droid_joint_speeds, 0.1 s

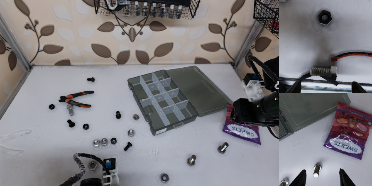R joints -8 75 58 -51 0 0, 293 -343 139, 39 -4 -92, -13 -99 -1, 49. L joints -83 90 56 -55 -14 -87, 75 48 57, 23 1 -97, 8 -100 1, 72. Camera 10 -13 571, 68 -2 -74, -3 -100 0

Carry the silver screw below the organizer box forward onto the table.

[0.00, 0.00, 0.00, 0.00, 0.00, 0.00, 0.47, -0.01, -0.01, 0.00, -0.01, 0.00, -0.01, 0.24]
